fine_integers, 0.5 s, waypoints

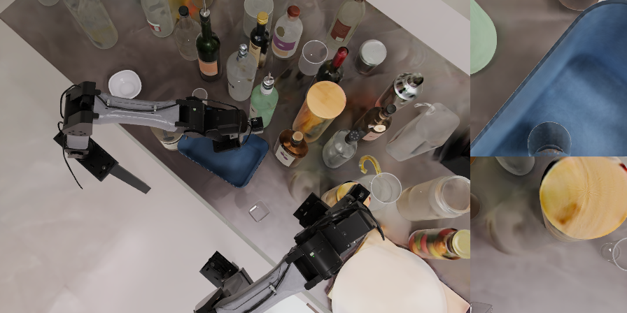R 277 -355 309, 47 0 -88, -1 -100 -1, 92. L 316 -41 124, 32 -29 -90, -65 -76 1, 43. Camera 82 -225 1218, 17 13 -98, 65 -76 1
27692,-35547,30931,-30451,115,-7526,9200,31612,-4062,12406,27301,-10149,6207,4265

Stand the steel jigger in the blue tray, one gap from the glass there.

27688,-35542,30937,-30448,116,-7527,9200,31843,-3910,9118,27568,-10294,5891,3820
